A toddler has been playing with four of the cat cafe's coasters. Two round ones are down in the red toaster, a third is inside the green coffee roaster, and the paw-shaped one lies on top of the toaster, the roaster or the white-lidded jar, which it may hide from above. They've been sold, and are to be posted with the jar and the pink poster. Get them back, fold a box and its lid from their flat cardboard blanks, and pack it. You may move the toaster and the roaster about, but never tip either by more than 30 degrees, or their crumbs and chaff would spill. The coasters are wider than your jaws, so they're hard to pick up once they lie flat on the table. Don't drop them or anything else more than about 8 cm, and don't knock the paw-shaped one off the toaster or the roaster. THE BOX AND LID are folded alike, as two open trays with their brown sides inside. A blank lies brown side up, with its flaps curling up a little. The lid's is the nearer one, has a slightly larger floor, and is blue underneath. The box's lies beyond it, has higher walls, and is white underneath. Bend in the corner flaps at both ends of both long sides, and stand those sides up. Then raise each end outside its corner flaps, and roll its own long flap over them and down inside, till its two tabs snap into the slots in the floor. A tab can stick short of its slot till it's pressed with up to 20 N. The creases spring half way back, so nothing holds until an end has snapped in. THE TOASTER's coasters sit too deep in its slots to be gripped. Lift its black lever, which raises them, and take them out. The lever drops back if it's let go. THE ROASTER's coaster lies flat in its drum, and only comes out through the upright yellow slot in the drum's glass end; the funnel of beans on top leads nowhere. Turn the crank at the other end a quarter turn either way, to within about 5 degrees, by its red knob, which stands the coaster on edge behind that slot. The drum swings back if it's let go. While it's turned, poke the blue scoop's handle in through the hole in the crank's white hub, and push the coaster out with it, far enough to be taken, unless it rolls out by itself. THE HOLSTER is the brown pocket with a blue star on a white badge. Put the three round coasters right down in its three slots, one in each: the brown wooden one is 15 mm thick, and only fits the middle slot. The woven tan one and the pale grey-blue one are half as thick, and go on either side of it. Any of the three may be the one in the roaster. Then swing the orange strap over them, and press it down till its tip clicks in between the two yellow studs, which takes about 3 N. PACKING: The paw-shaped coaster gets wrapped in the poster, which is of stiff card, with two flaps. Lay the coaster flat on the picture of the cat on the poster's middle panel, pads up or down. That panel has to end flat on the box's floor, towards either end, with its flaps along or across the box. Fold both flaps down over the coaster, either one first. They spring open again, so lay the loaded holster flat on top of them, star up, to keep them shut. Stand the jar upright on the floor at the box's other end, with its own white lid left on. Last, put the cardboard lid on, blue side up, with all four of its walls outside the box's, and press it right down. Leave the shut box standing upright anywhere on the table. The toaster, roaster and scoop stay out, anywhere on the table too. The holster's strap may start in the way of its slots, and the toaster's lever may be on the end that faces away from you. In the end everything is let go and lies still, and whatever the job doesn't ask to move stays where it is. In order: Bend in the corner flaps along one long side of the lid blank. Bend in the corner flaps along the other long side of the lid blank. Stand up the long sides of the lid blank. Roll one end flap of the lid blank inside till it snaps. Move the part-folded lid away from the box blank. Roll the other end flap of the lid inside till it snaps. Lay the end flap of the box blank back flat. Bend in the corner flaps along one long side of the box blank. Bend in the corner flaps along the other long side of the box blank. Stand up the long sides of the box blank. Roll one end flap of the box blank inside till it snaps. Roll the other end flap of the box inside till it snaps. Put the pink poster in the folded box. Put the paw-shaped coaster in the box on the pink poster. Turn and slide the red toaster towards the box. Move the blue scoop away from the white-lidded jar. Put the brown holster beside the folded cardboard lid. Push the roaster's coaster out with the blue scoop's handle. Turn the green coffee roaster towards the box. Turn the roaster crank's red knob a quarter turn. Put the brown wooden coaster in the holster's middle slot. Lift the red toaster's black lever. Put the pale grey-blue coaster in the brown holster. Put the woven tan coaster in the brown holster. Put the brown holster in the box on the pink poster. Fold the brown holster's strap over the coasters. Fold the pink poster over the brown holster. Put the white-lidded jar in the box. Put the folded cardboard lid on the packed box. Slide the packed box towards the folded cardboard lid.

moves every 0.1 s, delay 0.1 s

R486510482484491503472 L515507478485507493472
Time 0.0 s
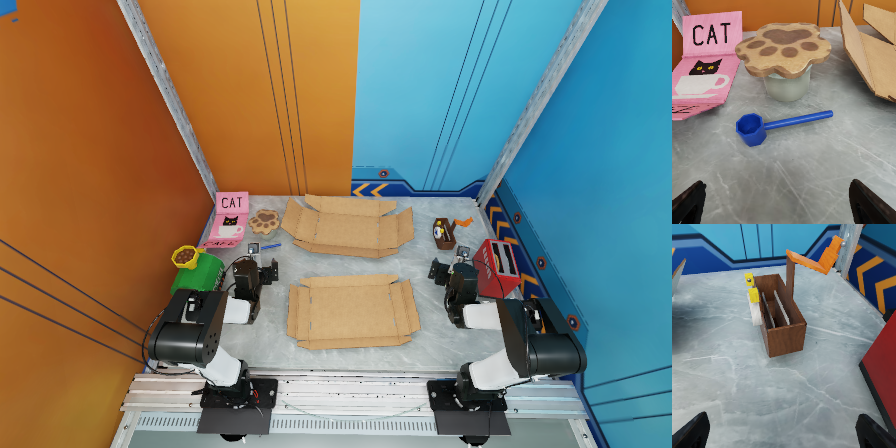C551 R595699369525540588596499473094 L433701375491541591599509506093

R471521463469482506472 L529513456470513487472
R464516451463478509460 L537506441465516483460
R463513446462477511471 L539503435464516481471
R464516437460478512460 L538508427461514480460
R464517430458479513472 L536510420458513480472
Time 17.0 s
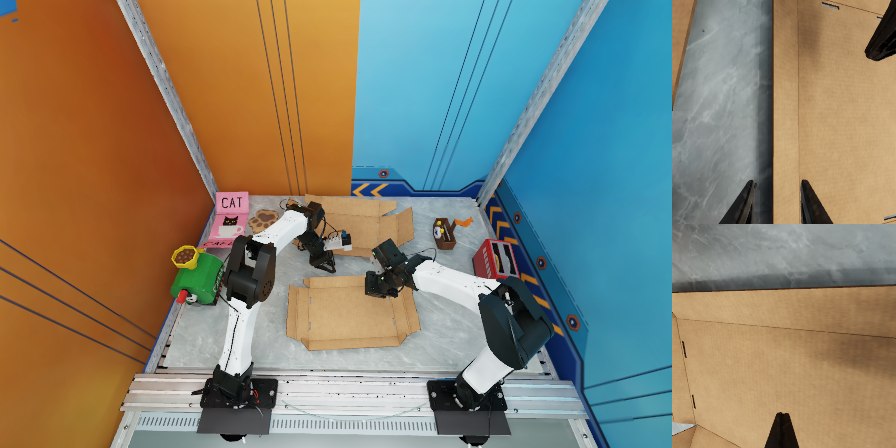C551 R522704345457589516590543502000 L497702365551583476503470405030

R496503504 L498509493498501503500
R496503504 L498509493498501503500
R496503504 L499509493498501503500
R496503504 L498509493498501503500
R496503504 L498509493498501503500
R496503504 L498509494498501503500
R496501503 L499509493498501503500
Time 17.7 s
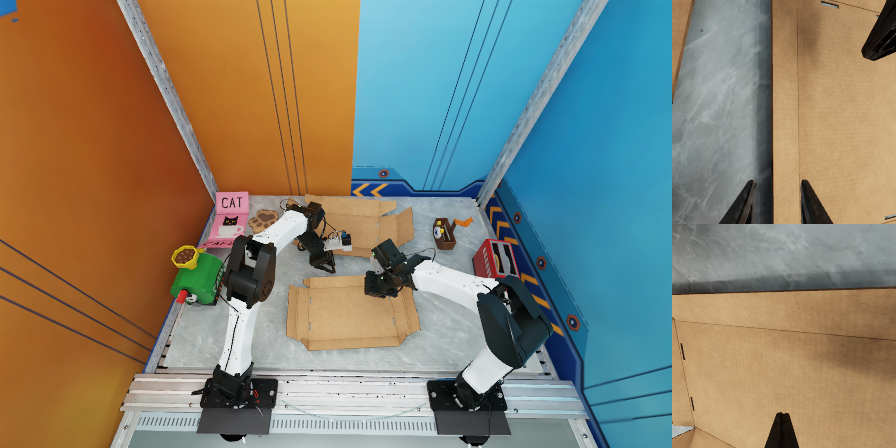C551 R522705345458589516591542501000 L497702365551583476503470405030

R497499503 L499509494498501503500
R498498502 L499509494499501503500
R498499502 L498509494499501503500
R499499501 L498508494499501503500
R499499501 L498508493498501503500
R499499501 L498508493498501503500
R499499501 L498508493498501503500
R499499501 L499508494498501503500
R499499501 L499508494499501503500
L498508495
L498508495
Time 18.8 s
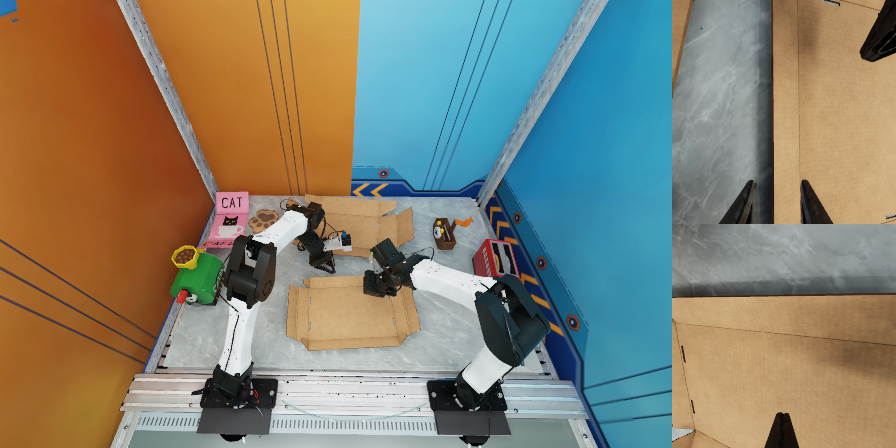C551 R521705346458589517591542502000 L496703365550583476503470405030

L499506495
L499506495
L499505495
L499505495
L499505495
L499505495
L499505495
L500504496
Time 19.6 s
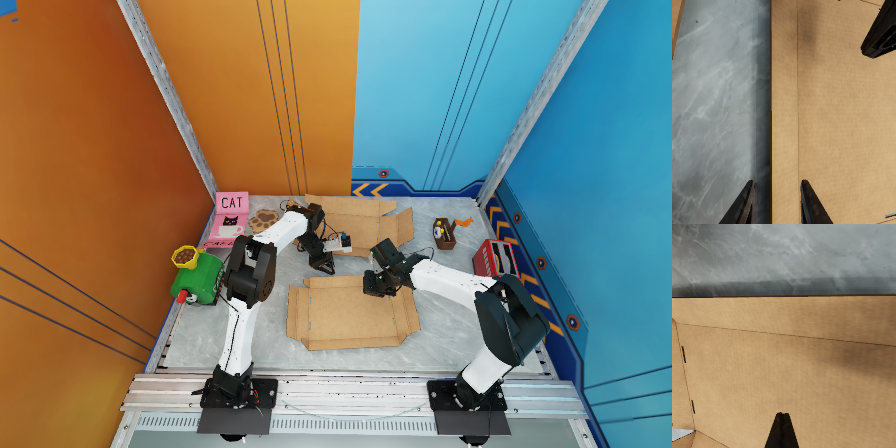C551 R521705346458589517591542502000 L496704364549583475503469405030

L501502498
hold
hold
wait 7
R500510499 L500503498
R500520498 L500508495
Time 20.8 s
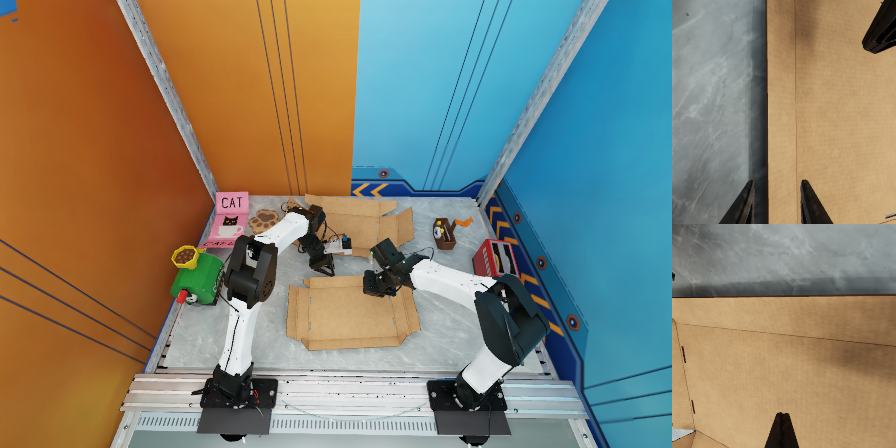C551 R521705346458589517591542502000 L496705363548584474503469405030

R500527497 L500512495
R502531495 L501512498
R502527496 L503510502
R501522498 L503511504
R500519499 L503513503
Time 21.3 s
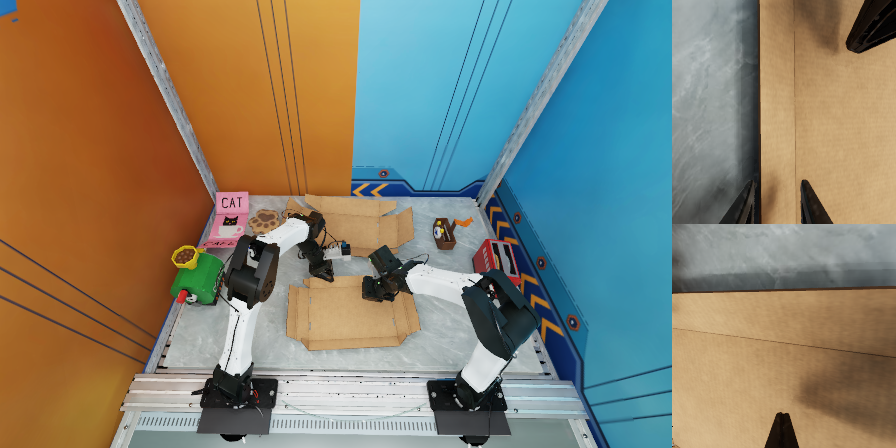C551 R521714345459590516591542502000 L495711361548584473502468405030

R501519499 L502516502
R502515498 L502512502
R503510497 L502508502
R504509495 L502505502
R505509494 L501505501
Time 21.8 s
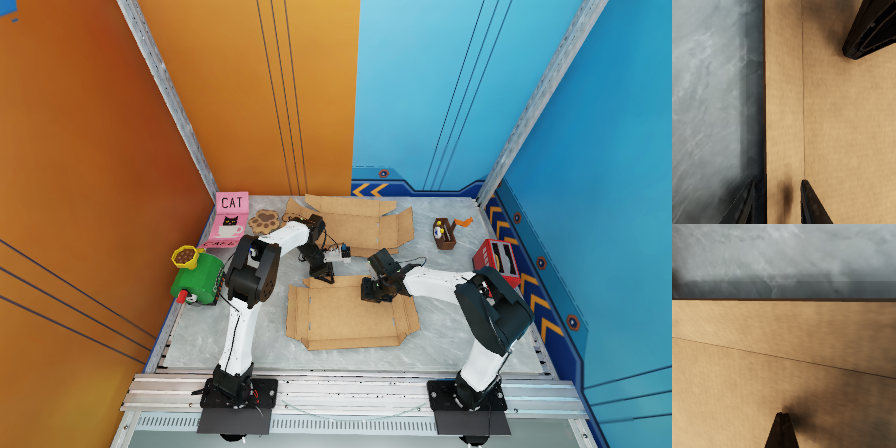C551 R520716347457589518590543503000 L495714362549584475502470405030

R505509494 L501504496498499500500
R505509493 L501504491
R506509493497500498500 L501504491
R506509493497500498500 L503499492
R506509493497500498500 L503498491
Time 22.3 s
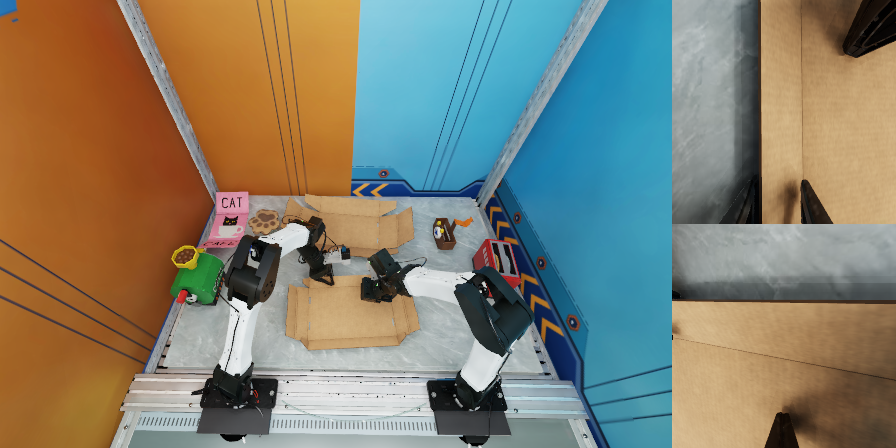C551 R520716347456588518590544503000 L495715361549584475503470405030

R506509493497500498500 L503497489
R506509493497500498500 L503495487
R506509493497500498500 L503493487
R506509493497500498500 L502493489
R506509493497500498500 L502493489
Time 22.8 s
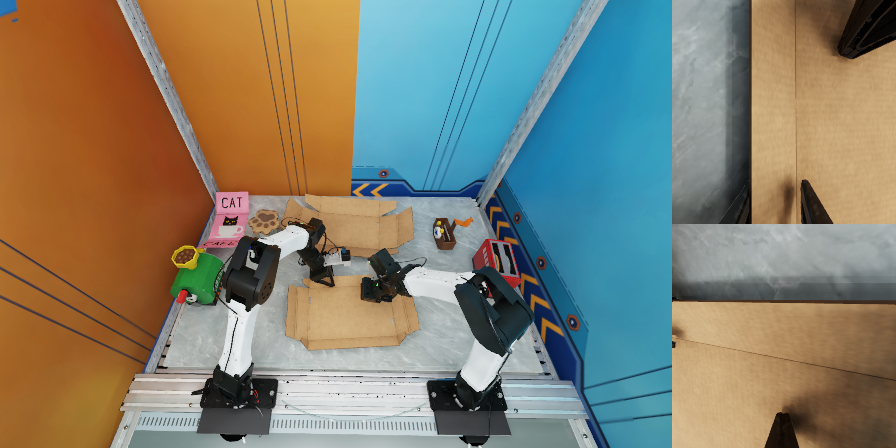C551 R520716347456588518590544503000 L496715359549584476503471404030

R506509493497500498500 L502493489
R506509493497500497500 L502493489498500500471
R506509493497500497500 L502493489498501500471
R507509493497500497500 L502494488497501500485
R507509493497500496500 L501503495
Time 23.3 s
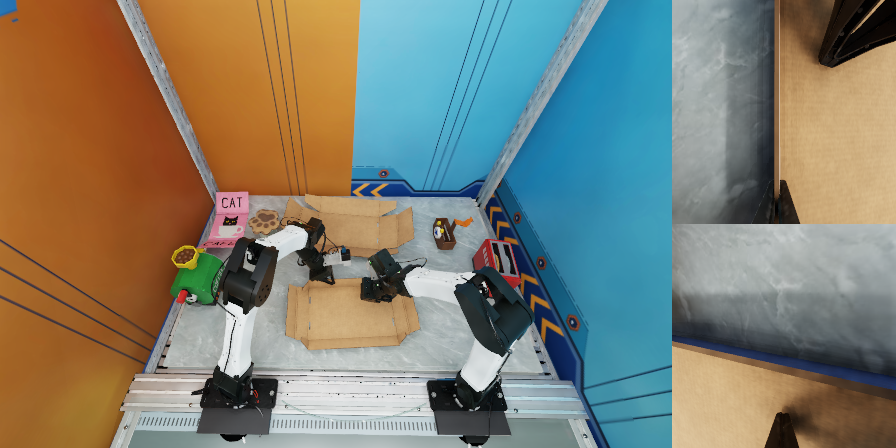C551 R519716347455587519589545504000 L496712357551582475503469405002

R507509493497500496500 L500503496
R507509493497500496500 L500503496
R507509493497500496500 L500503496
R507509493497500496500 L500503496
R507509493497500496500 L500503496
R507509493497500497500 L500503496
R507509493497500497500 L500503496
R507508493497500497500 L500503496
R507508493497500497500 L500503497
R507509493497500497500 L500503497
R507508493497500497500 L500503497
R507508493497500497500 L500503497
R507509493497500496500 L500503497
R507509493497500496500 L500503497
R507508493497500497500 L500503497
R507509493497500496500 L500503497
R507509493497500496500 L500503497
R507509493497500497500 L500502497
R507509493497500496500 L500503497
R507509493497500496500 L500503497
R507508493497500497500 L500503498
R517485493497500496500 L500503497
R528461494497500496500 L500503497
R542444494497500497500 L500503498
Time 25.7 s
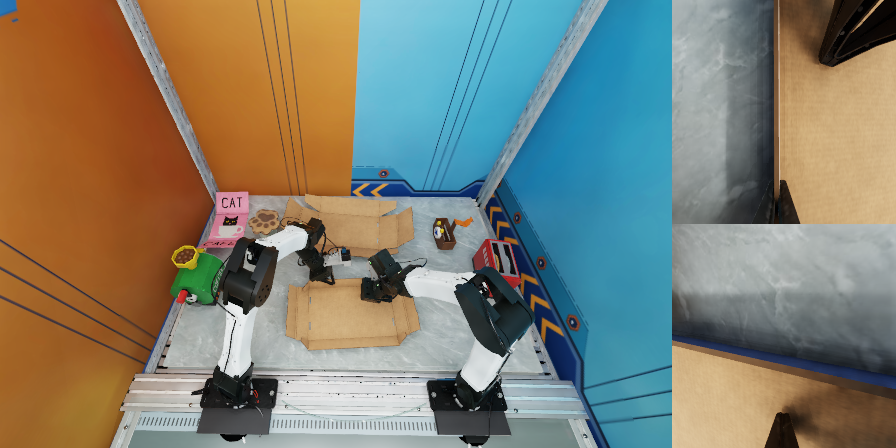C551 R521716346457589517590543503000 L497713357551582475503469405003

R546428503 L497503499
R554431511505498504500 L495503500
R564445510505496504500 L495503501
R574461505504495504500 L495503501
R576466503504493504500 L495503501
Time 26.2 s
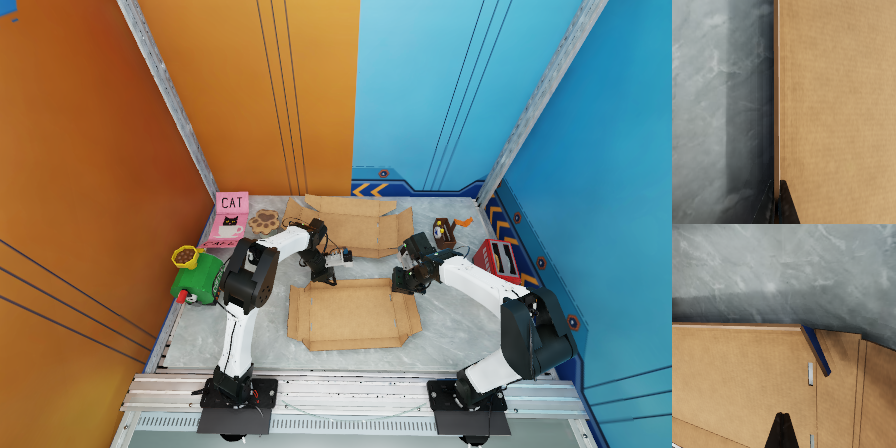C551 R547702346463592514592538495000 L497713356551582475503469405003

R557469503506491505500 L492480495511502502499
R538470505508490505500 L490457489522503502499
R524472507510490505500 L488435485532504501499
R522475509510491505500 L491418493540505498499
R516474518519489507500 L490418505539504496499
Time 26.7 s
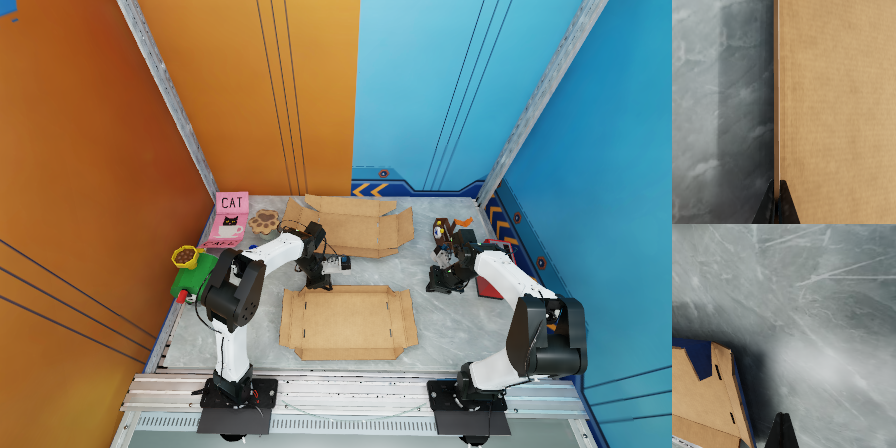C551 R571699343463592510592538495000 L494703348546588486500484401003

R508474527528485508500 L486426511535502496499
R500473533535481510500 L481435512531501498499
R498472536540479510500 L479438509529501499499
R499469538544479510500 L478435507529501499499
R499465541546478510500 L476432506529501498499
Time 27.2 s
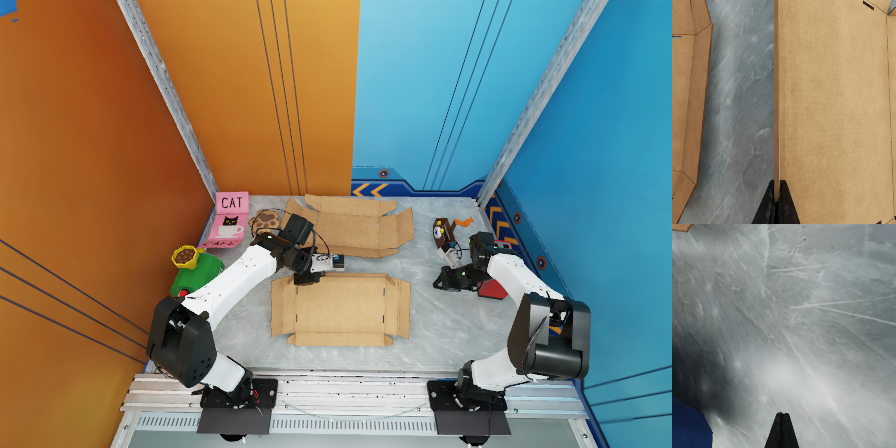C551 R576699347454586522589543516000 L488678347549585520497524403003

R492463542548478510514 L480438524530501498499
R485461542548478510513 L485444543532501498499
R480463540547478510523 L492451555533501498499
R479462540547478510513 L496451561535502498499
R481463538545480510518 L499463549530502497499
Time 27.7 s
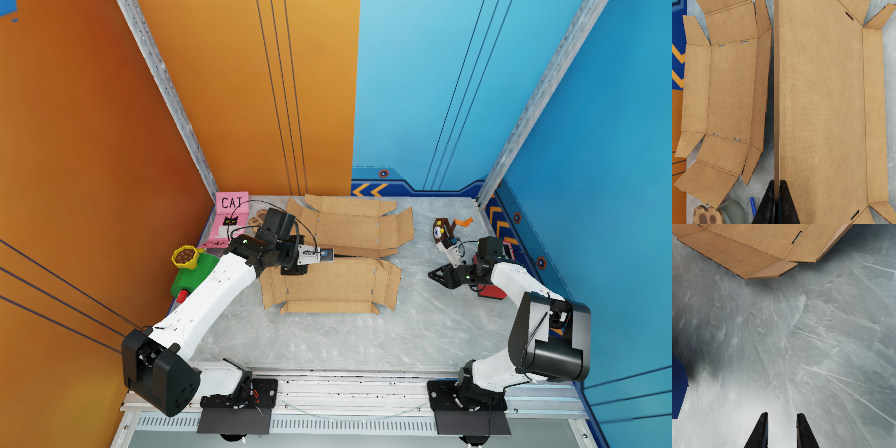C551 R574697357439568542577537552021 L481665354548577542497550413003

R482463535544481510511 L501475538524502497499
R486462529537484508509 L502480525518502496499
R489463523531487506500 L501482518513502497499
R492464517524491504500 L499480514511501497499
R494468512519493503500 L499480513510501497499
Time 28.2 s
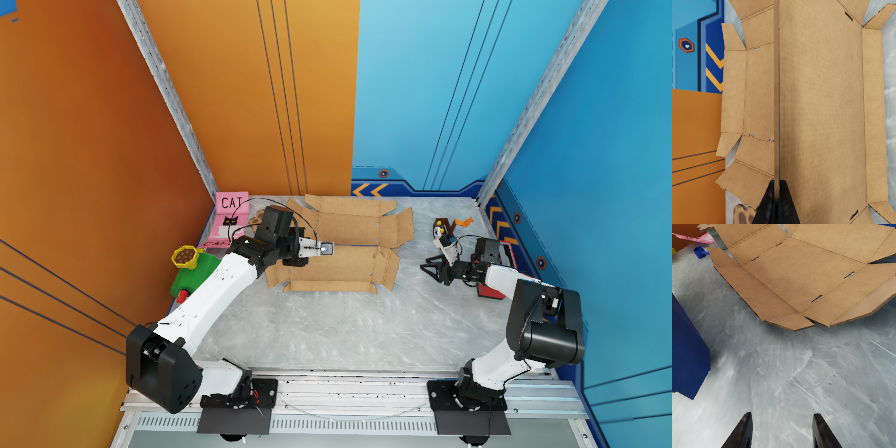C551 R570694365428548550566523572038 L482663362549569553496562422003

R495472509515495503500 L499480512509501497499
R495474507512495503500 L498480512509501497499
R495475506511496503500 L498480512509501497499
R495476506511496503500 L498480512509501497499
R496476506511496502500 L499480512509501497499
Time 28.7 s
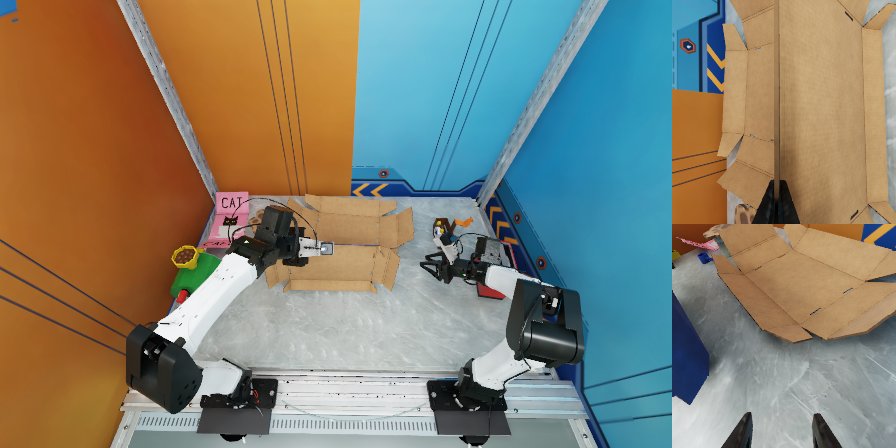C551 R570693367427545551564519574038 L482663362549569553496563422003

R496476506510496503500 L499480512509501497499
R496476506510496503500 L500481510508501497499
R496476506510496503500 L501482508507501497499
R496476506510496502500 L501482508507501497499
R496476506510496502500 L501483508507501497499
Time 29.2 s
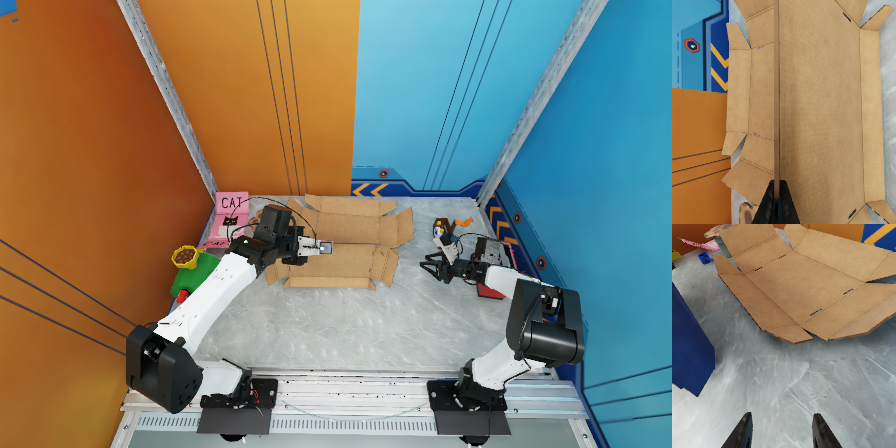C551 R570693367427545551564519574038 L481662363549568554496564423003

R496476506510496502500 L501483508507501497499
R496476506510496502500 L501483508507501497499
R496476506510496502500 L501483508507501497499
R497477506509497502500 L501483508506501497499
R498479506509498501500 L502484506506501497499
R499482506507499500500 L503486504504501497499
R500485505506499500500 L503487503504501497499
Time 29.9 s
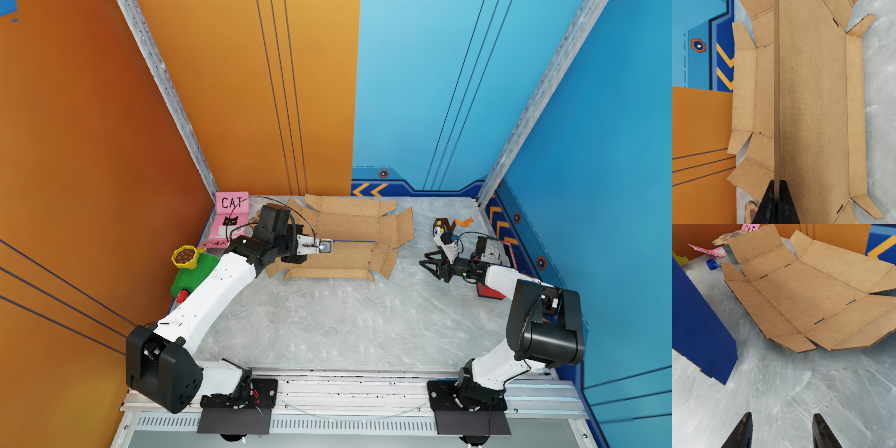C551 R569690367425542551562517577038 L481661365549566556496566425003

R500487504504499500500 L503487502503501497499
R501488504504500500500 L503487502503501497499
R501489504504500500500 L503488502503501497499
R501490503503500500500 L503488502503501497499
R501490503503500500500 L503488502503501497499
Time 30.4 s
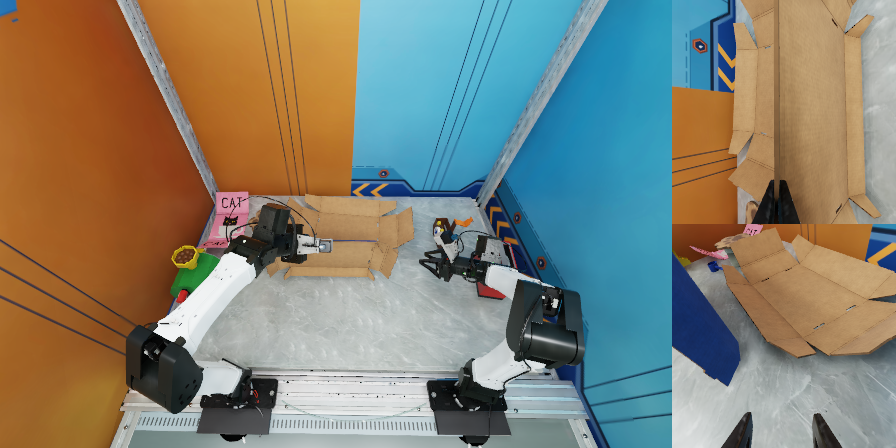C551 R569689367424541551561516577038 L481661365549566557497566425003

R501490503503500500500 L503488502503501497499
R501490503503500500500 L503488502503501497499
R501490503503500500500 L503488502503501497499
R501491503503500500500 L503489501503501498499
R501493502 L502490501502501498499
R501496501 L502491500
R501499501 L501491500
